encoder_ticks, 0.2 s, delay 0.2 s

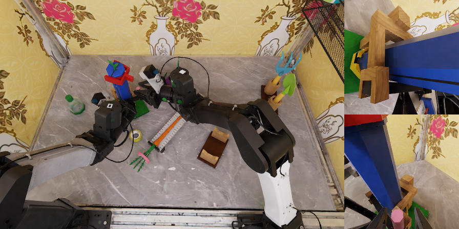R joints 36 128 82 34 -34 -4, 432 131 160, 32 93 -17, 94 -33 -4, 36. L joints -25 88 33 28 -12 -66, 389 163 120, 88 -18 -45, 27 -58 77, 0. Camera 10 -9 726, 49 3 -87, 2 -100 -2
2457,3508,2987,2434,1658,2001,36,1760,3051,2423,2367,1915,1300,0

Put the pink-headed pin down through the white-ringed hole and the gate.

2457,3508,2987,2433,1658,2001,31,1760,3049,2425,2373,1917,1297,0
